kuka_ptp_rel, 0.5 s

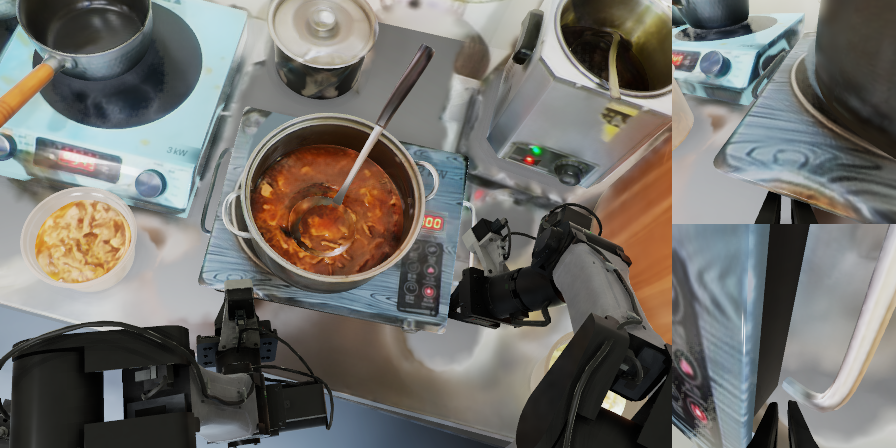R joints -13 107 67 -59 -25 -24, 295 -217 46, -6 45 -89, 16 -88 -45, 9. L joints -69 103 31 -17 -72 -85, 234 90 50, 89 34 -30, 34 -94 -6, 9. Camera 11 6 872, 41 -4 -91, 21 -97 13

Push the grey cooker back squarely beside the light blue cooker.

R: PTP_REL {A1 0.68, A2 -0.90, A3 -0.99, A4 1.33, A5 -0.24, A6 1.76}
R: GRIP(10.1)
L: PTP_REL {A1 1.31, A2 -1.76, A3 -2.60, A4 6.67, A5 1.30, A6 5.65}
L: GRIP(9.1)
